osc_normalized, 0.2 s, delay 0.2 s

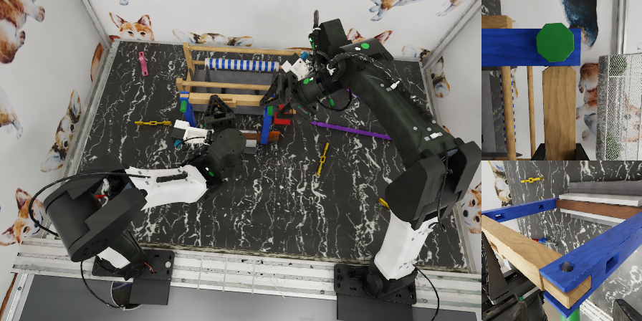R 362 -15 218, -6 71 -70, -1 -70 -71, 61. L 373 126 212, 95 31 -3, 3 0 100, 20. Camera -33 35 801, 40 3 -92, 8 -100 1

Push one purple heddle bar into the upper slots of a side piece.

[0.047, -0.135, 0.044, -0.064, -0.081, 0.032, -0.36, 0.000, 0.000, 0.000, 0.000, 0.000, 0.000, 1.00]
